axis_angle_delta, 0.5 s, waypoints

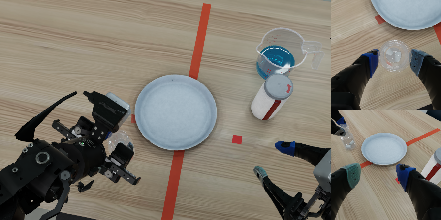R 205 -144 160, 55 78 -31, 82 -58 0, 45. L 221 105 82, 51 -25 -82, -44 -90 0, 37. Camera 57 -6 656, 38 6 -92, 15 -99 0

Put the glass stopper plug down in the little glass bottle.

right gripper: 4.6
left position: -0.1 -0.1 -0.4; rotation: 0.72 0.62 -0.32 0.4; gripper: 6.4
